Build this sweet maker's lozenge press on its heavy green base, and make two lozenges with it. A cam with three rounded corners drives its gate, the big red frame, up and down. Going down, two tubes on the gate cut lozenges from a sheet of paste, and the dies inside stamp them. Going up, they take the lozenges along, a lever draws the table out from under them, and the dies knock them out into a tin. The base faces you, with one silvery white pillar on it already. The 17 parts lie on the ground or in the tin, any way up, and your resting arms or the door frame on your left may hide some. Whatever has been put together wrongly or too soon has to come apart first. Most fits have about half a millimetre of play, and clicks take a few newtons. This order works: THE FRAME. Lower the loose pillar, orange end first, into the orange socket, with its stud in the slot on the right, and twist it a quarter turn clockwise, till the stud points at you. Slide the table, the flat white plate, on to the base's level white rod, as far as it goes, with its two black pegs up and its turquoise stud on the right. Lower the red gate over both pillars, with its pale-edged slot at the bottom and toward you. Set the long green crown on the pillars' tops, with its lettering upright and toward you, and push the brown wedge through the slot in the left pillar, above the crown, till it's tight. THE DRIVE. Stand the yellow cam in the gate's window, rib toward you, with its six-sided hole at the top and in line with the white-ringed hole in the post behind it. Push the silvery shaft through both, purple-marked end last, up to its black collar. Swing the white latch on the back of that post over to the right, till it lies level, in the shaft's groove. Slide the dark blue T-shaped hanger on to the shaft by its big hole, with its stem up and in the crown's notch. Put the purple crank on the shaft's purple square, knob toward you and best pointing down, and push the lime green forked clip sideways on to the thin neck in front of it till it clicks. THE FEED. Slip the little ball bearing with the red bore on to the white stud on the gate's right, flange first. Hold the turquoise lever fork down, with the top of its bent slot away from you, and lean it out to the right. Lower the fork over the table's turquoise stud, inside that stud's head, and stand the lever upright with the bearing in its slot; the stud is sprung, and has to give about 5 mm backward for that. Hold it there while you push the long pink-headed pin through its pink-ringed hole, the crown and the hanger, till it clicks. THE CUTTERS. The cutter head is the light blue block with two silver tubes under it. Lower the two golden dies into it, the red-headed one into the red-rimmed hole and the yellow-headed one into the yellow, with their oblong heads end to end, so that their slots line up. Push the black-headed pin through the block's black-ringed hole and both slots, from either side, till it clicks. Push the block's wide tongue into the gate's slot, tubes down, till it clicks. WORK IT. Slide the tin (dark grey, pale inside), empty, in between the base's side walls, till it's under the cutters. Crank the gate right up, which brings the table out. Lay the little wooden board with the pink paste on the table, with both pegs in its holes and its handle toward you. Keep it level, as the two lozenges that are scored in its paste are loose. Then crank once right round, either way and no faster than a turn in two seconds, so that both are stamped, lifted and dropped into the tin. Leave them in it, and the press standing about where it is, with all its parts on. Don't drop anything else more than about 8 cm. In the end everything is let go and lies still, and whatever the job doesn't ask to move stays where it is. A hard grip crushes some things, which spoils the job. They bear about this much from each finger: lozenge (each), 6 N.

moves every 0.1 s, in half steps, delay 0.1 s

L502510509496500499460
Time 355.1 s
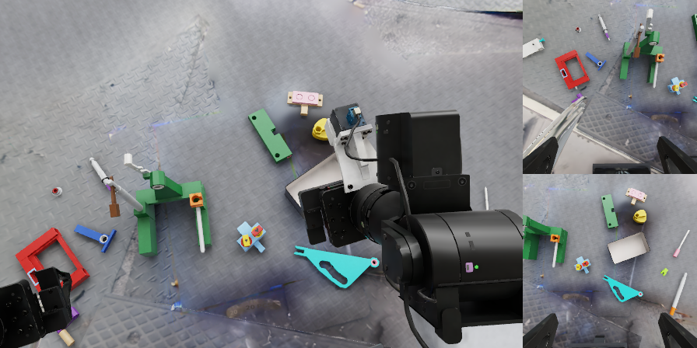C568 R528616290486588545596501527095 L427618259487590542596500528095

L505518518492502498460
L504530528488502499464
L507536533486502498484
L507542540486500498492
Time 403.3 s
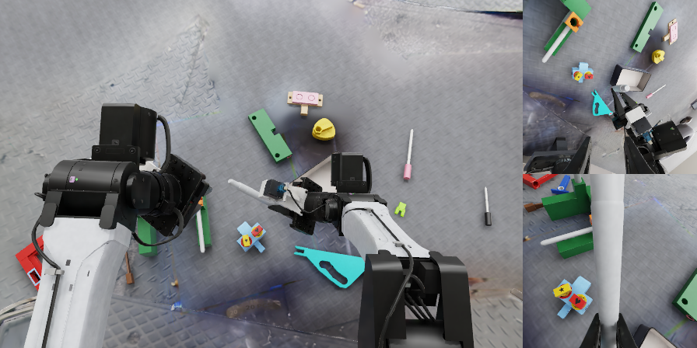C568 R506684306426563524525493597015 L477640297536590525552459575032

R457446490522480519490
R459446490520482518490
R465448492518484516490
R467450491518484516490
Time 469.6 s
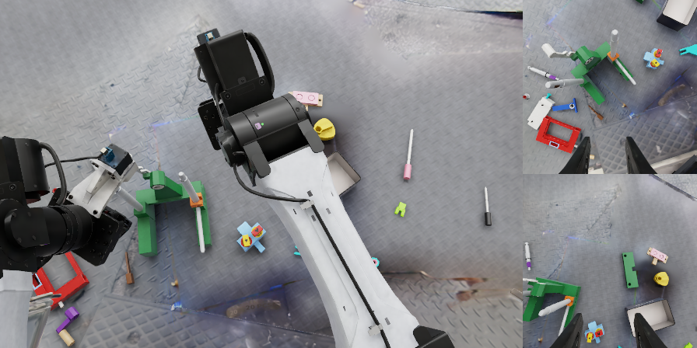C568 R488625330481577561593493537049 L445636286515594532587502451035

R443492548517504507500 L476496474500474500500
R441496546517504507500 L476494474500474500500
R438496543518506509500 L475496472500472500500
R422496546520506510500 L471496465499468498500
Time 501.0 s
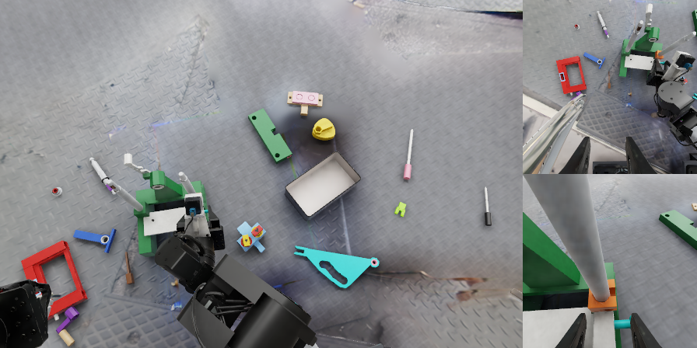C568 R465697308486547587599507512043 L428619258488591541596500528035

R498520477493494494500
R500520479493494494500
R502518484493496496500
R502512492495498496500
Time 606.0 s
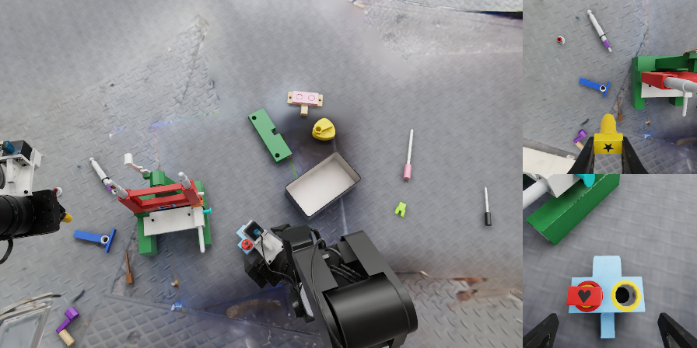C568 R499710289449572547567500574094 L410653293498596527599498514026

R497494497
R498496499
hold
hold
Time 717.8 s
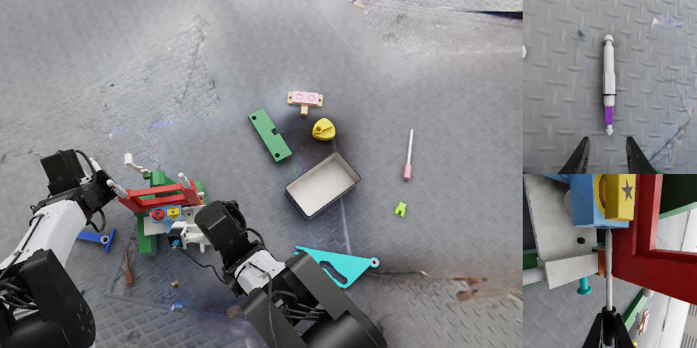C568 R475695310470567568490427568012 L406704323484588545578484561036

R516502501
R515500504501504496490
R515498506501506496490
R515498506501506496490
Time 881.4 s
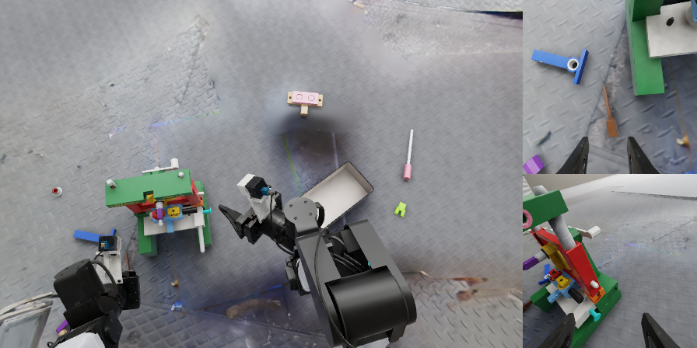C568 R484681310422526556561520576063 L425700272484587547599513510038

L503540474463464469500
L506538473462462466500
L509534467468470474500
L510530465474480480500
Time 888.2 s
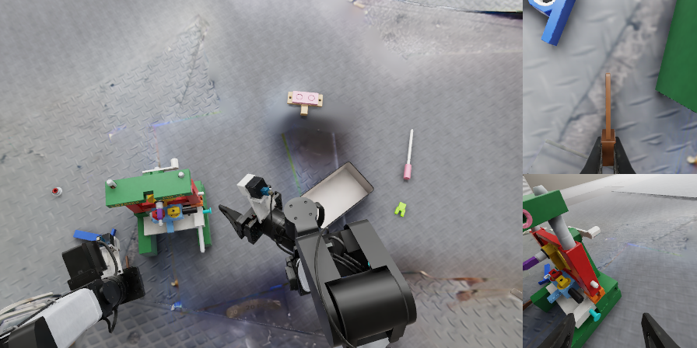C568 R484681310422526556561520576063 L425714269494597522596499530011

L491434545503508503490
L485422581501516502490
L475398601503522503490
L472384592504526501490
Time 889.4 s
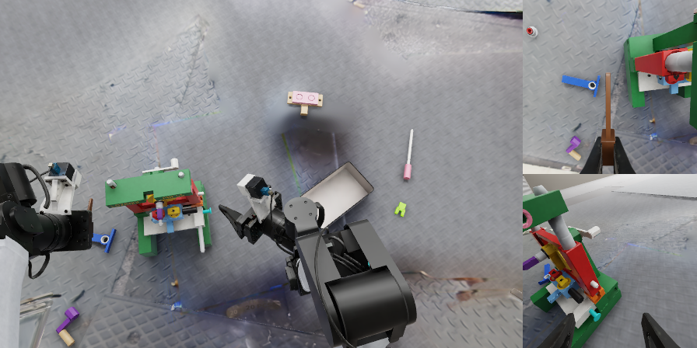C568 R484681310422526556561520576063 L417666290500597524600500502011

L513414491498520499490
L519418493500520500490
L529424494502520501490
L539430494504522501490
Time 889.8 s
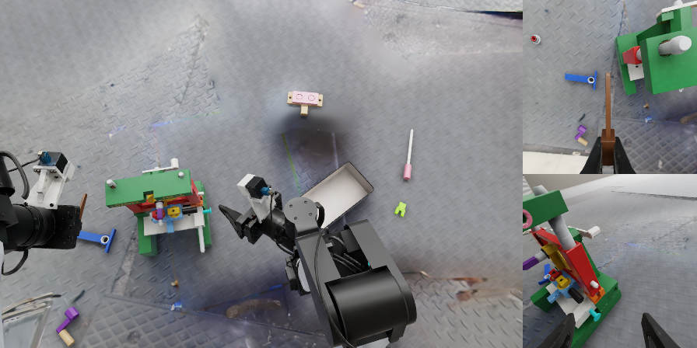C568 R484681310422526556561520576063 L419654288503598521600498493011

L551440496506522502490
L556446499508520502490
L545456504508516502490
L524480511510510503490
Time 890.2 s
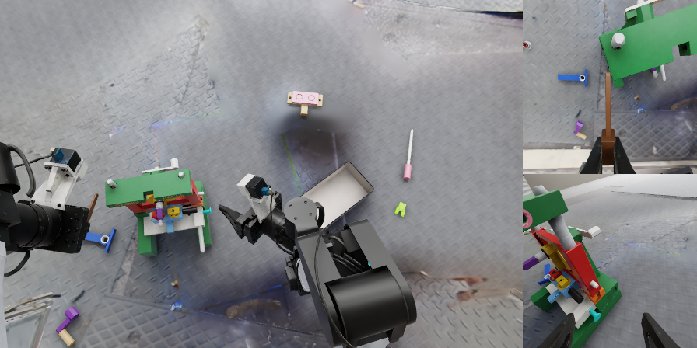C568 R484681310422526556561520576063 L427648286506598520599498483011

L506500516510504503490
L498510520510502503490
L496506522510502503490
L494500527513502504490
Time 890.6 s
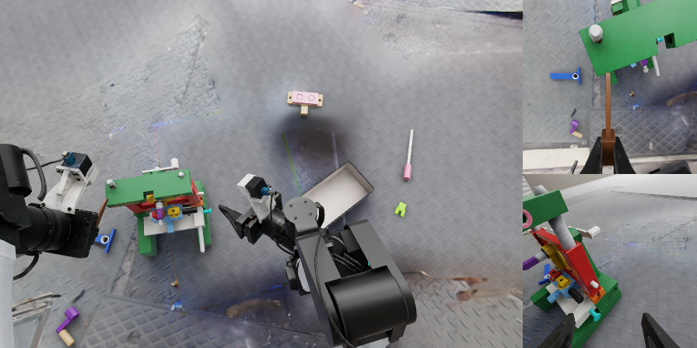C568 R484681310422526556561520576063 L429649284507598518598496481011

L496502528513502504490
L497506526512502503490
L496506528512502503490
L496504528513502504490
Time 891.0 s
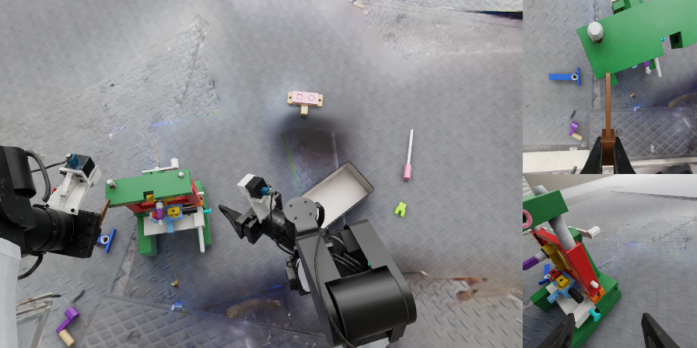C568 R484681310422526556561520576063 L429651285507598518598496481011

L496502528512502503490
L497498526512502503490
L497490526512502503490
L497492526512502503490
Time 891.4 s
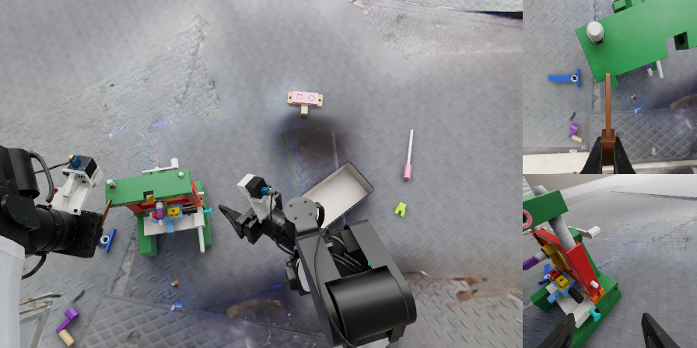C568 R484681310422526556561520576063 L429653285507598518598496481011

L497492524512502503490
L497492524512502503490
L496492520510502503490
L499494512506500502490
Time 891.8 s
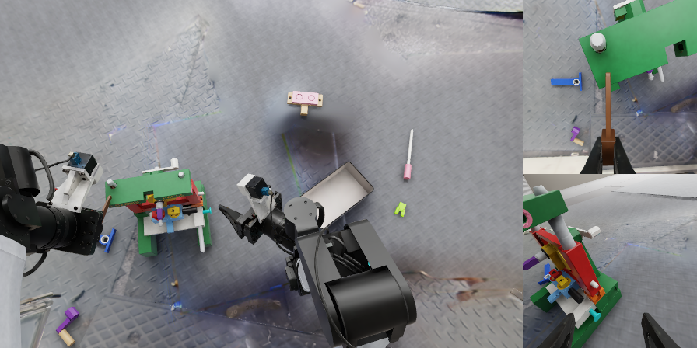C568 R484681310422526556561520576063 L429653287506598521598498480011

L498494508
L499496504
L499496502
L499496502
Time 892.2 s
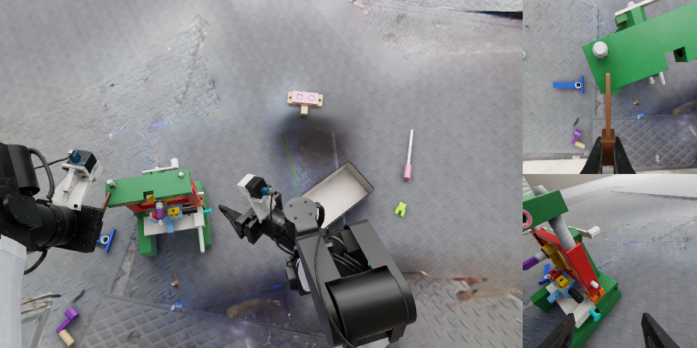C568 R484681310422526556561520576063 L429653288506597522598498480011

L499496502
L499496502
L499496502
hold
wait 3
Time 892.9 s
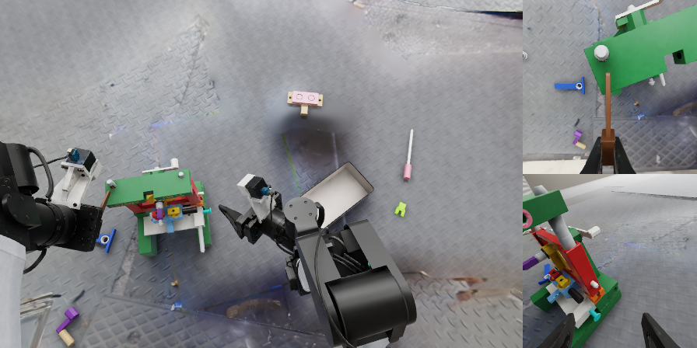C568 R484681310422526556561520576063 L429652288506597523598499480011

hold
L501502498
L500504500499500502490
L500506500
L499508502
L498510501501500502490
L495512503
L495514503
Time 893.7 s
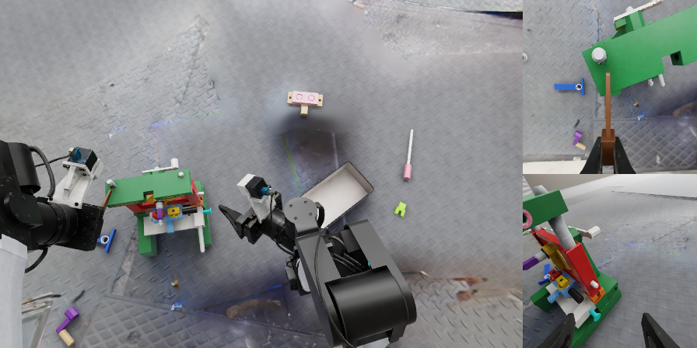C568 R484681310422526556561520576063 L429652289506597524598499479011

L498514501501500502490
L498516499
L498518499
L498514499
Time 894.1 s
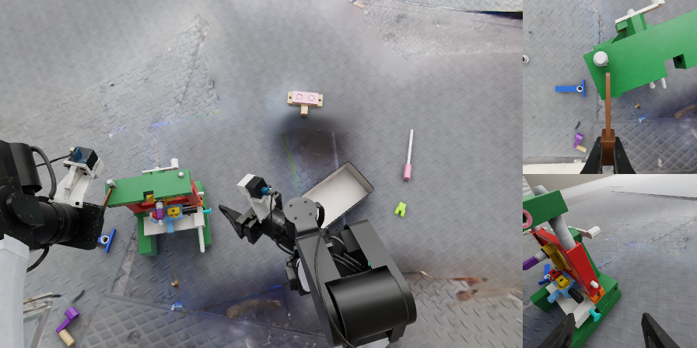C568 R484681310422526556561520576063 L429653290505597525598500479011

L496510499
L497510497
L497510495
L497508495
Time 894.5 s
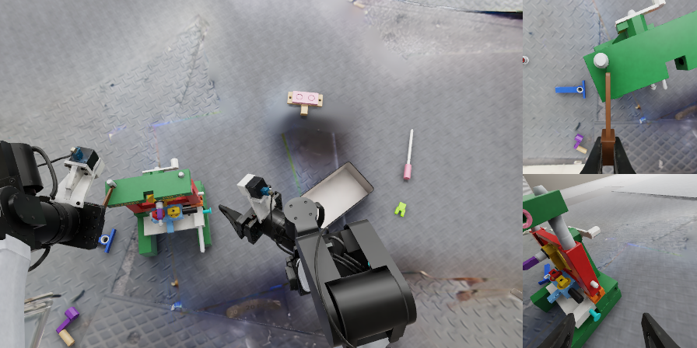C568 R484681310422526556561520576063 L429653290505597525598500479011

L497504497
hold
hold
hold
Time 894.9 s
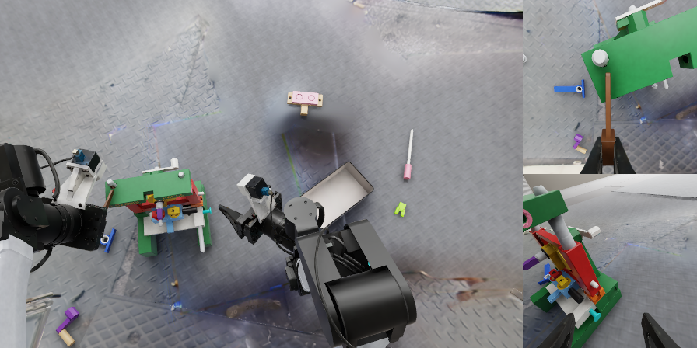C568 R484681310422526556561520576063 L429655290505597524598500479011

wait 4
L501502504
L502504509501500498490
L502504509
L501504511
L501504511
L501504511
L503504511
L502504513
L502502515
L501502517
L499502516
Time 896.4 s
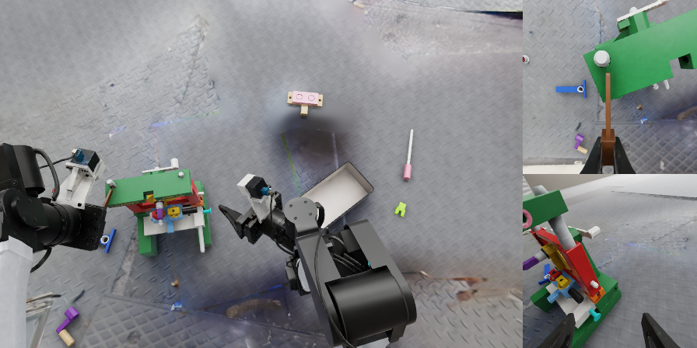C568 R484681310422526556561520576063 L429654290504597525598501479011

L500504515
L501508511
L501510511
L501510511
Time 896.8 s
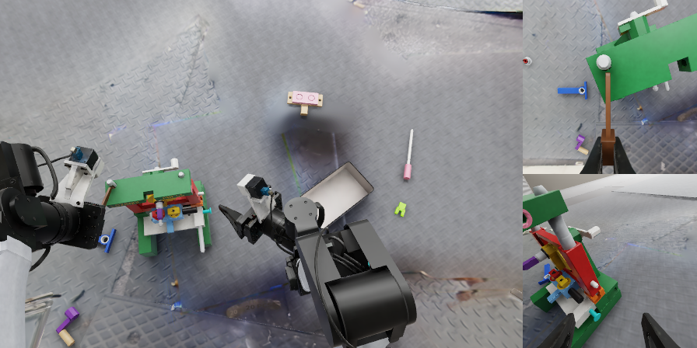C568 R484681310422526556561520576063 L429653290504596526598502479011

L502510509
L503506505
L503502505
L503498505
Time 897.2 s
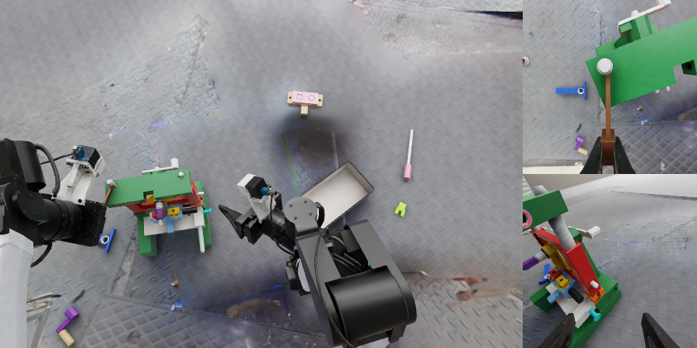C568 R484681310422526556561520576063 L429655291505597524598500479011

hold
hold
hold
L504500501502496499490
L503498503502492499490
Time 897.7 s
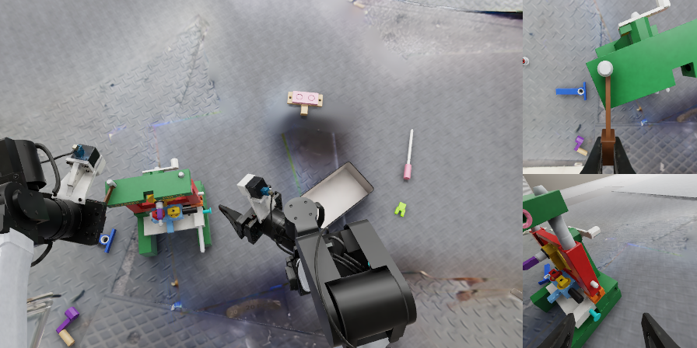C568 R484681310422526556561520576063 L429655292505597525598500480011

L505498504502488499490
L505498505504486501490
L507498504504482501490
L509498505503478503490
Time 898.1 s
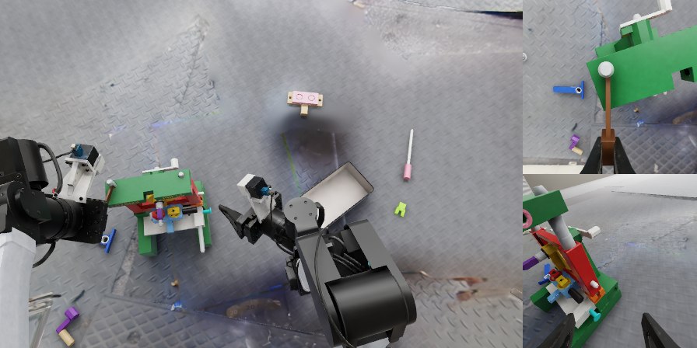C568 R484681310422526556561520576063 L429655292505597524599499485011

L511498505505474504490
L513498506505474504490
L512498508506472502490
L514498508506470502490
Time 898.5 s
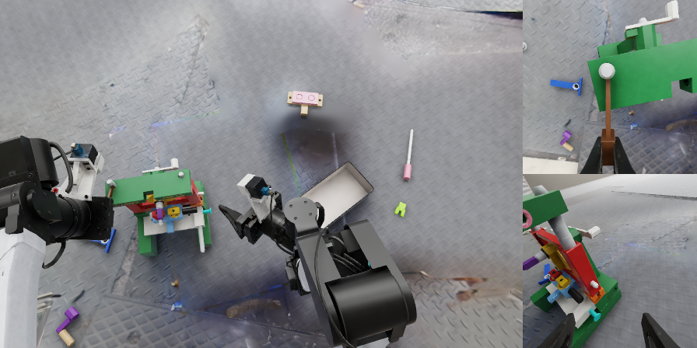C568 R484681310422526556561520576063 L431655292502597524600499497011

L514498508506470502490
L514496508505468504490
L511496505505478504490
L506496500503486503490
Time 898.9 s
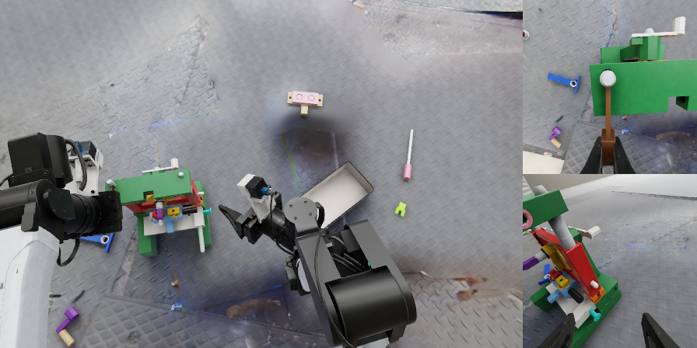C568 R484681310422526556561520576063 L433655293498597524599499512011

L502496499504494501490
L501494496
L502496494
L500496494
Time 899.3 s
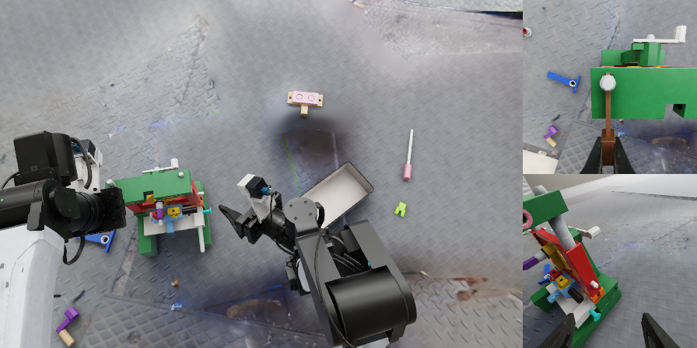C568 R484681310422526556561520576063 L434655294497597525599499517011

L500494492
L500494492
L500494494
L499496496
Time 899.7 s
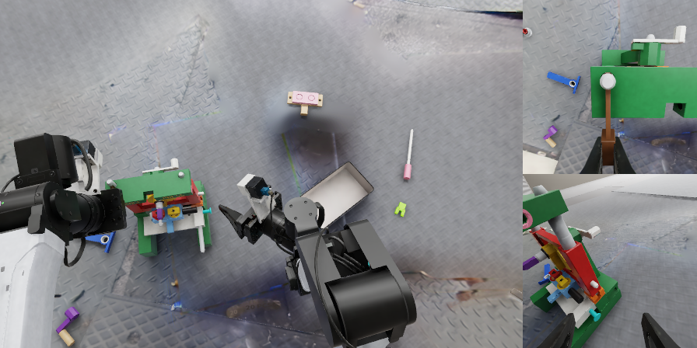C568 R484681310422526556561520576063 L434655294496597526599499517011

hold
hold
hold
hold
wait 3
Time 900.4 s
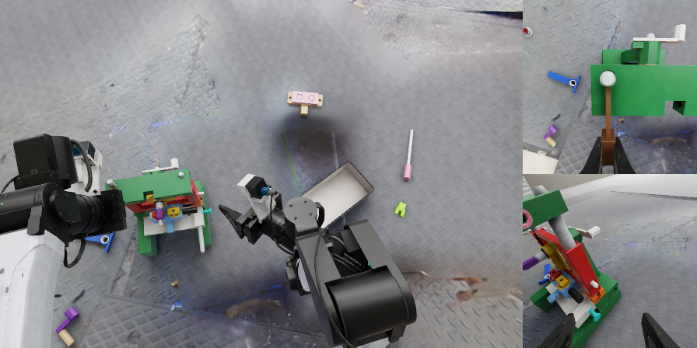C568 R484681310422526556561520576063 L434655293496597526599499517011

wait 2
L499498504
L498498508
L499496510
L498496514499502502490
L496496520
L494496527
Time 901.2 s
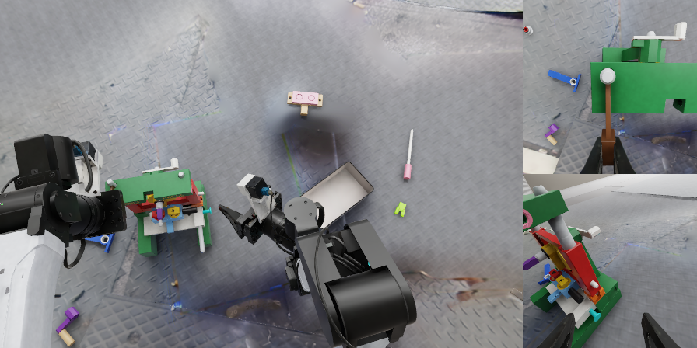C568 R484681310422526556561520576063 L434655293496597525599500517011

L494496536
L493496540
L494496544508502502490
L493496548512500501490
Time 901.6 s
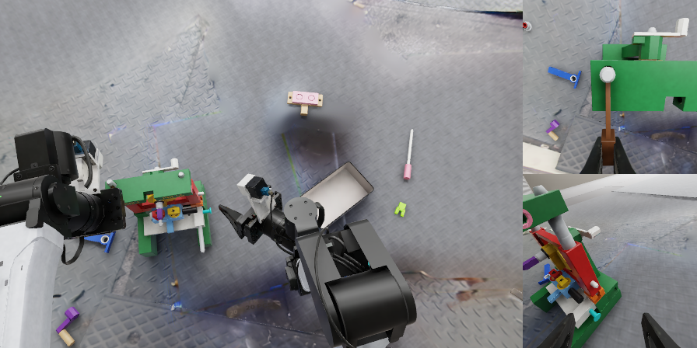C568 R484681310422526556561520576063 L434654293496598521599500517011

L492494550514500502490
L491494552516500502490
L491494552516502502490
L492494550516500502490
L492494550516500502490
L492494550516500502490
L492494550516500502490
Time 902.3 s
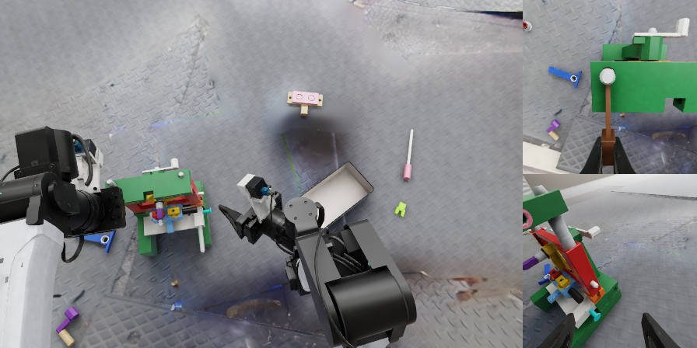C568 R484681310422526556561520576063 L434654293496598521599501516011

L493494548514500502490
L493492540514500502490
L496490530512500501490
L498488522512500501490
